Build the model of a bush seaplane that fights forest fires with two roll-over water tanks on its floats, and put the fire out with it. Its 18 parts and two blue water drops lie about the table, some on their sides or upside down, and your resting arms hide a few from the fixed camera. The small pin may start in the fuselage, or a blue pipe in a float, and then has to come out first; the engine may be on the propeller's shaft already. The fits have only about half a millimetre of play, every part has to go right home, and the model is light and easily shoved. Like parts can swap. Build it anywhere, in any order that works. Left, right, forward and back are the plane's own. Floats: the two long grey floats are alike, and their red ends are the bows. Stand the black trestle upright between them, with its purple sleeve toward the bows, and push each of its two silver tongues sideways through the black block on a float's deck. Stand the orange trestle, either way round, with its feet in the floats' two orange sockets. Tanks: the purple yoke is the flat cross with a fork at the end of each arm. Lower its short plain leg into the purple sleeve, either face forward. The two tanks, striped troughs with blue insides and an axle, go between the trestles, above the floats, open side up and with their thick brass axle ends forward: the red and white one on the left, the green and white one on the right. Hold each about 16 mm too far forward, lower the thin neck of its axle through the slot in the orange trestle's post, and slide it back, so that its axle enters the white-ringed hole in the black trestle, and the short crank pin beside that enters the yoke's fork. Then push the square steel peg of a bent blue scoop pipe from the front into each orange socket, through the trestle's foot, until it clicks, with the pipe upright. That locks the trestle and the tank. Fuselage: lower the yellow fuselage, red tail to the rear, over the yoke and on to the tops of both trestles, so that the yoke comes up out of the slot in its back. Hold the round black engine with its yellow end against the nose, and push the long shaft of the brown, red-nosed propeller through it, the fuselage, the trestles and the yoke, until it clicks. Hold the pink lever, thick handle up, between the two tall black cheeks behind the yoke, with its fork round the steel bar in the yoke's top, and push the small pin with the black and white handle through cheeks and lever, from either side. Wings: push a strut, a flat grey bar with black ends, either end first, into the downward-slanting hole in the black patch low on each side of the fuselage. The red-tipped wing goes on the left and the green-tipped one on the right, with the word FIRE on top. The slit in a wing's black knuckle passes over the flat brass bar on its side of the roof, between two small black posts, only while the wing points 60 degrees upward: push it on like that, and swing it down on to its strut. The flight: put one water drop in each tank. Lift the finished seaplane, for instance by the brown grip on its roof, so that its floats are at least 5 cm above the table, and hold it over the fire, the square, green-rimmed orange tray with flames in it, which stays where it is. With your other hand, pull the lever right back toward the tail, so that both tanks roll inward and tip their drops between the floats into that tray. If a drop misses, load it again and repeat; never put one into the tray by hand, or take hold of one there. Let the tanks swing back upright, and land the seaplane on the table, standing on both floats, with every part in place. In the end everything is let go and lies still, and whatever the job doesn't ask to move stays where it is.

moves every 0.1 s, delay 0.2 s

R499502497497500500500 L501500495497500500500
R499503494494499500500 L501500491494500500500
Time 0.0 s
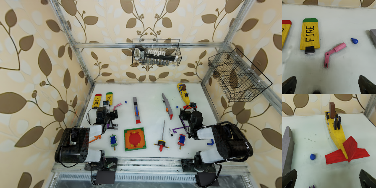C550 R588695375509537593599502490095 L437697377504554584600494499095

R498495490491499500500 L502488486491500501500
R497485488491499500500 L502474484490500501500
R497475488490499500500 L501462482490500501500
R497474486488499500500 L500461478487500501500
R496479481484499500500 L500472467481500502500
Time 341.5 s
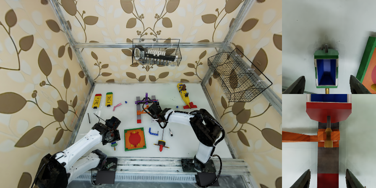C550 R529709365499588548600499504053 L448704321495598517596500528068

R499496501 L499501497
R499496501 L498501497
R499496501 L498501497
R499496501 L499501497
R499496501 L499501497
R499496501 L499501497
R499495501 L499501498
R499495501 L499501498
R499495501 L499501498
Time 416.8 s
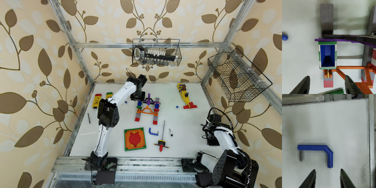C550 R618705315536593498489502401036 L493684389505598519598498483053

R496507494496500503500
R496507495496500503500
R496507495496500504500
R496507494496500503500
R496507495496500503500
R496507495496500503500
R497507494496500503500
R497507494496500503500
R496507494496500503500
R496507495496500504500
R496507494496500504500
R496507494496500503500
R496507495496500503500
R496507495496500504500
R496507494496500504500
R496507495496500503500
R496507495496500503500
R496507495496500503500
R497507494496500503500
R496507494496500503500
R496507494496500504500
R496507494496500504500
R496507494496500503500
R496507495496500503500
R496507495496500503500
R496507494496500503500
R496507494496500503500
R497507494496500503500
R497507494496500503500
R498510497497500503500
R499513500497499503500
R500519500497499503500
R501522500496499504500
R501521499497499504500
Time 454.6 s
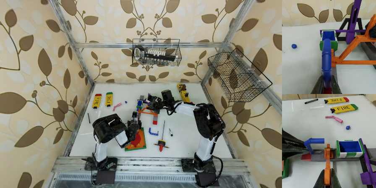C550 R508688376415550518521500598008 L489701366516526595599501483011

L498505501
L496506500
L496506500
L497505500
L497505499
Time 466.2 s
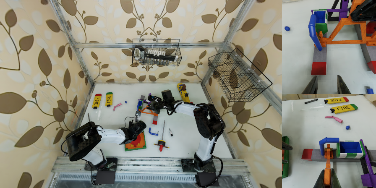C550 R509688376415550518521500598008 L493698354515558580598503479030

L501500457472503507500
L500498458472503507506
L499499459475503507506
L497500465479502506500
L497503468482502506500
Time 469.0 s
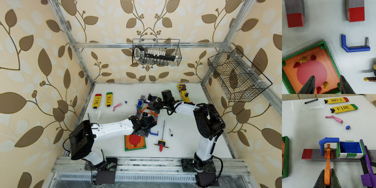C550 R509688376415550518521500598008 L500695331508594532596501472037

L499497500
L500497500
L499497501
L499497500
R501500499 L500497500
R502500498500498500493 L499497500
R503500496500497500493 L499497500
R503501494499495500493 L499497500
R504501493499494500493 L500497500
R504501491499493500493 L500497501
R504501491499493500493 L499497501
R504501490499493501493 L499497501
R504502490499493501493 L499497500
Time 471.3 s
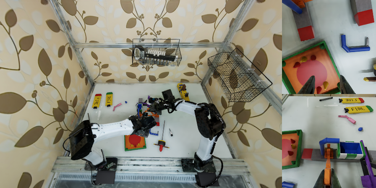C550 R510688369414551504504499600008 L500695331508594532596501472037

R502502499 L499498500
R502502499
R502501499
R502501499
R502502499
R502501499
R502501499
R502502499
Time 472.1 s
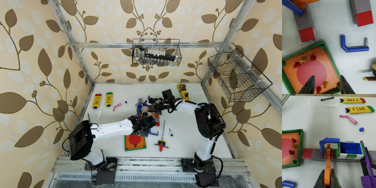C550 R510688369414551503503499600008 L500694331509594532596500472037

R502502499
R502501499
R502502499498499502523
R502502499498499502523
R505501498498499501518 L499501501
R509499499 L500500501
R517495499 L507502506
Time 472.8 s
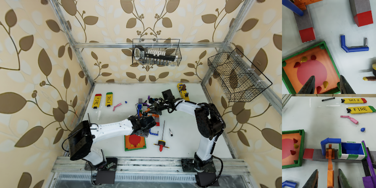C550 R510688368414551501502501600029 L500694331509594533596501472037

R523490498500498501500 L514504511
R531484499 L525510518501500499500
R534477498503498502500 L535513525
R528472498505498503500 L535513524
R527473498505497503500 L529513522501500497500
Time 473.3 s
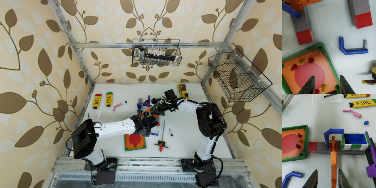C550 R517689367415553499502506600029 L503696333508594532596501472037

R526478498505498503500 L521512519501500497500
R526483499504498503500 L516513516
R524485498504499502500 L515512514
R519485498504498502500 L514510513
R515484500505499503500 L512509511
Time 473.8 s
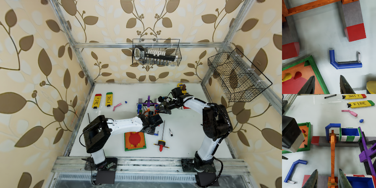C550 R528684367415552499502506600029 L510702338509594533596501472037

R513484502505499503500 L509508510
R513486503505500503500 L507508508500500499500
R512486504505500502500 L505509507
R512487504505500502500 L503511507
R510488504505500502500 L502511506
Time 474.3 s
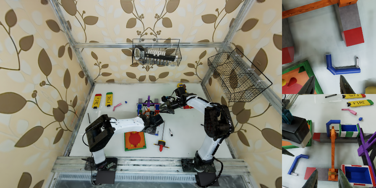C550 R532683367414552499501505600029 L512703339510594533596500472037

R508489503504500503500 L502510506
R505490502504500503500 L501510505
R504490502504500503500 L500510504
R503490502504500502500 L500510504
R503490502504501502500 L499510504
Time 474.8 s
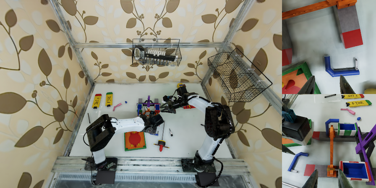C550 R534682367414551499501504600029 L513704340511593534596499472037

R503490502503501502500 L499510504
R503490502503501502500 L499510504
R504490502504501502500 L499510504
R504490502504501502500 L499510504
R503490502504501502500 L499510504
R503490502504501502500 L499510504
R503490502504500502500 L500508503
R504491502504500502500 L501504501
R504491502503501502500 L502501500
R503491502503501502500 L502500500
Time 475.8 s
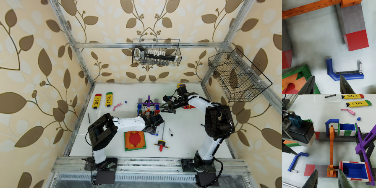C550 R534682367414551499501504600029 L512706341509594533596501472037

R503490502503501502500
R503491502503501502500
R503491502504501502500
R504491502504501502500
R504491502503501502500
R503491502504501502500
R503491502504501502500
R503490502504501502500 L502503500499498500500
R504491502503501502500 L504506501500496499500
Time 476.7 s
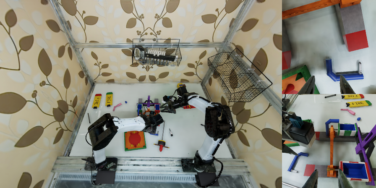C550 R534682367414551499501504600029 L513706341510594533596500472037

R504491502503501502500 L505512503500494499500
R504491502503501502500 L506512505501493498500
R503491502503501502500 L506511506501493498500
R503491502503501502500 L505509506502495498500
R503491502503500502500 L504507505502496498500
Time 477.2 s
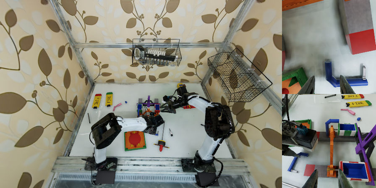C550 R534682367414551499501504600029 L513711341507595532597501475037

R503492502503500502500 L502506505502497498500
R503492502503500502500 L500507504502497499500
R502493502503500502500 L498508503501497501500
R502493501503500502500 L496509502500497502500
R502493501503500502500 L496507501
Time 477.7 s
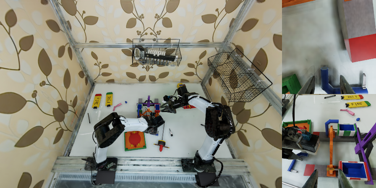C550 R534682367414551500502503600029 L515714342509594532597499477037

R502493502503500501500 L497502502
R502493502503500501500 L498501502
R502493501503500501500 L498501502
R502493502503500501500 L498501502
R502493501503500501500 L498501502
R502493502503500501500 L498501502
R502493502503500501500 L498501502
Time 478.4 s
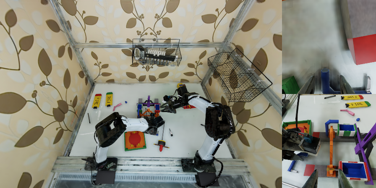C550 R534682367414551500502503600029 L514716342507595532597500477037

R502493501503500501500 L498501502
R502493502503500501500 L498501502
R502493501503500501500 L498501501
R502493501503500501500 L498501501
R502493502503500501500 L498501500
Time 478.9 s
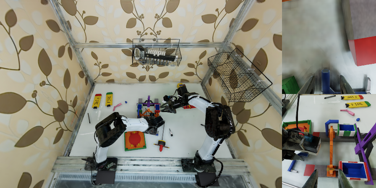C550 R534682367414551500502503600029 L514716343507594533598500479037

R502493502503500501500
R502493501503500501500
R502493502503500501500
R502493502503500501500
R502493502503500501500
R502493502503500501500
R502493502503500501500
R502493501
R501494501
R501496500
hold
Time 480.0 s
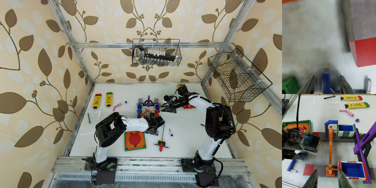C550 R535681368414551501502502600029 L514716343507594533598500479037

hold
hold
L499501500500501500463
L499501500500501500463
L502501498499501499484
L503501497499501499490
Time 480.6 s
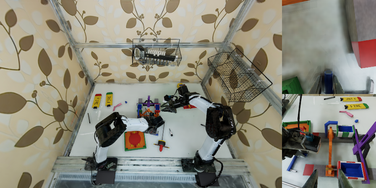C550 R535680368414550501501501600029 L513716343506594534598501480014

L503501497499501499490
L503501497499501499490
L503501497
L503501497
L503501497
L503501498
L502501498
L502501498
L502501498
L502501498
L502501498
L502501498
L502501498
L502501498
L502501498
L501499497
R500501500 L499496497
R500501496500500496500 L496486496498500501490
R500502492501500492500 L494476496
R501500485503500486500 L487464495497499501490
R502501480504500481500 L482451495497498500490
R502505480503500481500 L485447501499497498490
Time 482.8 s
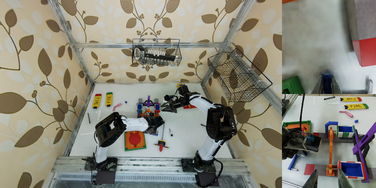C550 R535679367414552502502500600030 L512716342504595531598502479012

R506509478502500479500 L483443505500496496490
R510513478502501477500 L479446505499495496490
R511513477502501477500 L475449504499495497490
R511512479504501477500 L474448508498493496490
R512513483505502477500 L475447513498492495490
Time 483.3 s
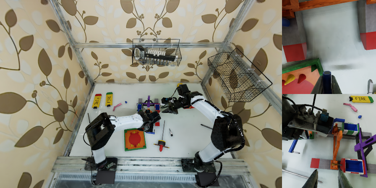C550 R534674360426567505498490600030 L504703341503597526599501483012

R512516486505503478500 L477450515498492495490
R509520492505503478500 L477451518498492494490
R507522498506504478500 L477452519497492494490
R505523503506505479500 L477452520497492494490
R503523506508506478500 L479454525498491493490
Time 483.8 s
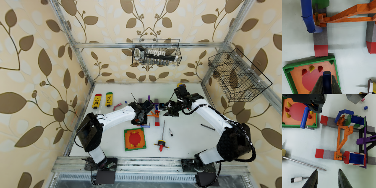C550 R535673354441580511493481598030 L495691347504598520600497495012

R502521509510507478500 L480458527498491493490
R502519511510506481500 L483466524498492494490
R501517513513507481500 L487479528498493495490
R500516515515508480500 L492488532498494495490
R499515514513507483500 L495491528499495496490
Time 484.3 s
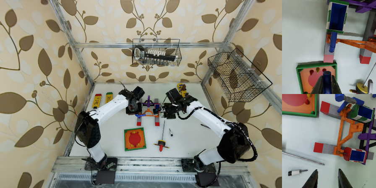C550 R533677353459589520488473596030 L488679359510598518599488509012

R498513515516508483500 L497490525501496497490
R497511517518509482500 L498488520502497497490
R493508515522510481500 L499486515503498498490
R491504515524510481500 L498486510503499498490
R492498515526511483500 L498485505503499499490
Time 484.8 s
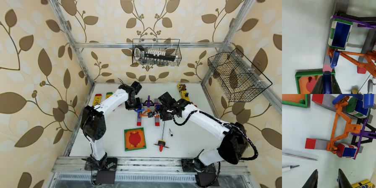C550 R528678354478590538482458589030 L487681369512598514598486517011

R492494515528512485500 L499484504503500499490
R490488512530513487500 L499484504503499499490
R489484510531513489500 L499484504503499499490
R488480507532513492500 L498485504503499499490
R487476505533512494500 L498485504503499499490
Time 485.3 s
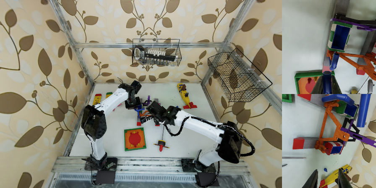C550 R522675353492579560476440576030 L487681370512598514598486517011

R481476505535512497500 L498485504503499499490
R475479505535512499500 L498485504503499499490
R468488508534513501500 L498486504503499499490
R463494509534514502500 L498485504503499499490
R471493510528513504500 L498487503503499500490
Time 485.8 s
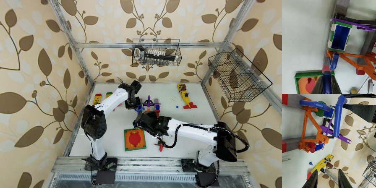C550 R512668351499556583474420553030 L487681370512598514598486517011

R472492507527512506500 L498489502
R476490504525511507500 L498489502
R475493501524510507500 L498489502
R482496500519508505500 L498489502
R488497504516508503500 L498489503503499500490
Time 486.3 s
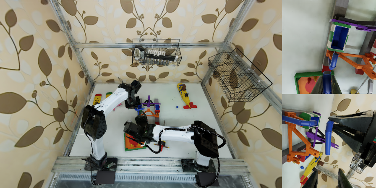C550 R500671352505533594476409534030 L487680370512598514597485517012

R492497508514508503500 L498489503503499499490
R493500508513507502500 L498489503503499500490
R495502508511506501500 L498489502503499500490
R498501505509506501500 L498489503503500499490
R504504506507506500500 L498489503503499499490
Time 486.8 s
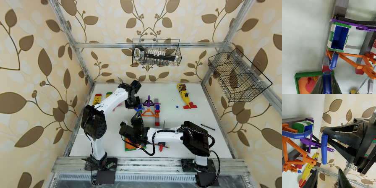C550 R494672354506523597479405524030 L487680370512598514597485517012

R508507507506507498500 L499489502
R509509509505507498500 L499489502503499500490
R510512508505507497500 L499489502503499500490
R509512505504506497500 L499489502503499500490
R508511502504505497500 L499489502503499500490
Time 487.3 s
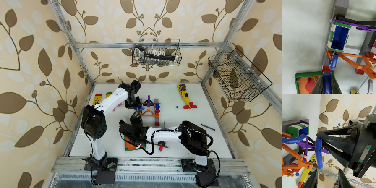C550 R493671356507520598481404521030 L487680370512598514597485517012

R507509501504505498500 L499489502
R506509500504505498500 L499490502
R506509500504505499500 L498491502
R506509500504505499500 L498493501
R506509500504505499500 L498494500
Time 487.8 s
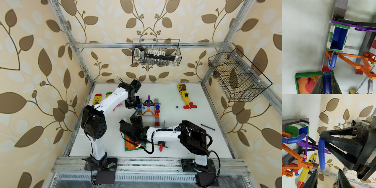C550 R493671357507520598480404521030 L487679371513598515597485517012

R507509500504505499500 L499494500
R507509500504505499500 L499494501
R507509500504505498500 L499494500
R506509501504505498500 L499494501
R506509500504505499500 L499494500
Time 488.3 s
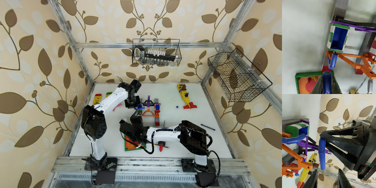C550 R493672357507520598480404521030 L487679371512598515597485517012

R507509500504506499500 L499494501
R507509500504506499500 L499494500
R507509500504506499500 L499494501
R507509500504506499500 L499495501
R507509500504506499500 L499494501
R507509500504506499500 L499494501
R507507500503505499500 L499495500
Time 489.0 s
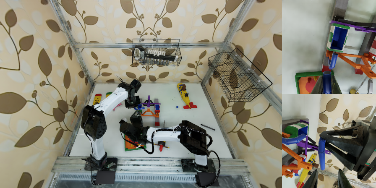C550 R493672357507519598480404520030 L487679371512598515597485517012

R506503500503504500500 L499495500
R504499500503503501500 L499495500
R503499500502502501500 L499495500
R502500500 L499495500
R502500499 L499495500
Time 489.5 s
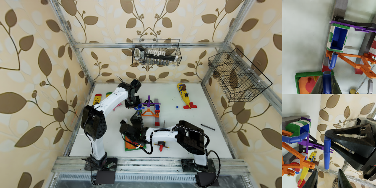C550 R494674357511517598479404519030 L487679371512598515597485517012

R502500499 L499495500
R502501499 L499495500
R502501500 L499496500
R502500500 L500497500
R502501499
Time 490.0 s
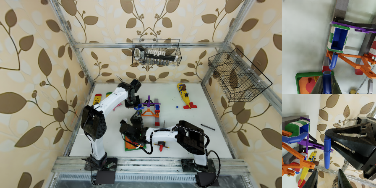C550 R494673357511517598479404519030 L486678371512598516597485517012

R502501499
R502501500
R502502503 L501502500
R503503506500502501500 L502503499499501500490
R503504511500502502500 L502504499
R503504514 L502505499
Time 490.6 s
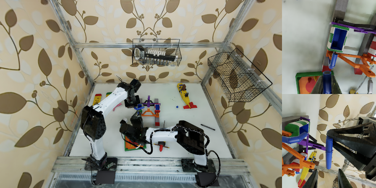C550 R495674358511517598480404519030 L486678371512598517597485517012

R501502513499501502500 L502505499
R499502511 L502505499
R497502509 L502505499
R496501510 L502505499
R496501509 L502505499
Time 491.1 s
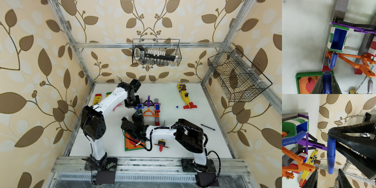C550 R497675362515517597482404520030 L486678371512598517597485517012

R497501508 L502505499
R497502507 L501505499
R497502505 L501505499
R497503503 L500505499
R497504502 L500505499
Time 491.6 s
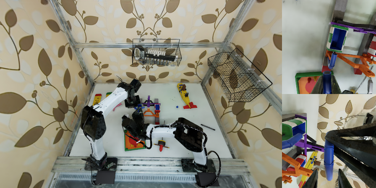C550 R497675365515517597483403520030 L487678371512598517597485517012

R497504501 L500505499
R497504501 L500505499
R498504501 L500505499
R498504501 L500504499
R498504501 L500503500
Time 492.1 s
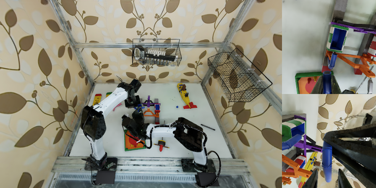C550 R497675365514517597483403519030 L486678371512598517597485517012

R498504501 L501502500
R498504501 L501502500
R498503500 L500502500
R499502500 L501502500
L501502500
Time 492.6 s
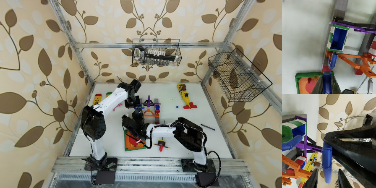C550 R497675366514518597483404520030 L486678371512598517597485517012

L501502500
L501502500
L501502500
L501502500
R500500500500501500470 L500502500
R500499500500501500470
R500500500500501500488
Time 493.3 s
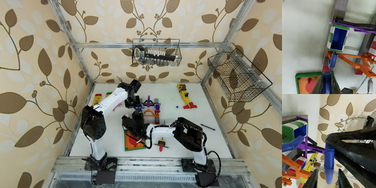C550 R496676366513518598482404520021 L486678371512598517597485517012

R500500500500501500490
R500500500500501500490
R500500500500501500490
hold
hold
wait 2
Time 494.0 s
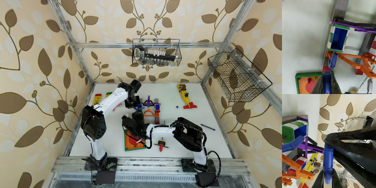C550 R497676366513518597482404520011 L486679371512598516597485517012

R500498500
R500498500
R500498500
R500498500
R500498500
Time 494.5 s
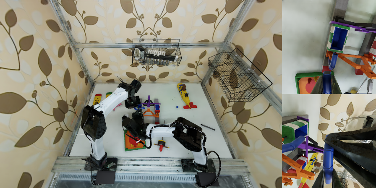C550 R497676366514518597482404521011 L487679371512598516598485517012

R500498500
hold
hold
hold
L500499500499500500514
L500499500499500500509
L500499500499500500507
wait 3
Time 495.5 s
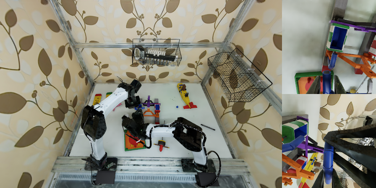C550 R497676366514518597482404521011 L487679370513598516597485517020

hold
hold
L500501499
L499498498
L498495497
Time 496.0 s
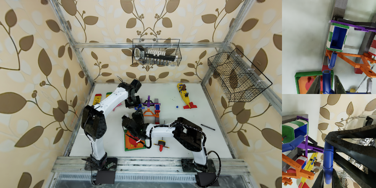C550 R497676366514518597482404521011 L487679370512598515597485517020

L497487496500500501500
L496478494
R499499492 L504474495502501502509
R499499485 L510476494504502504509
R505505477 L523487493505505507513
R509510470500499501490 L532499493506506509508
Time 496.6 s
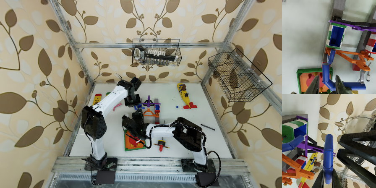C550 R497676365514518597482404520011 L488671370513598517598485515029

R513511472 L529507496505505510505
R523516477500501503490 L529510498506505510500
R528516481501502506490 L529509501508505509500
R530516484501502507490 L528508502509504508500
R525510484502502514490 L526513504508504506500
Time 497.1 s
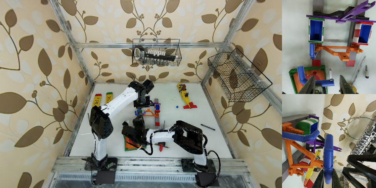C550 R499682356513518597482404520011 L502672366507598520600492503037

R519503484503502521490 L523517507507503505500
R515496485503503527490 L513516511506501503500
R514493485503503530490 L505514513505499502500
R514493486503504531490 L500506511505498501500
R516496486502503530490 L497504508504498501500
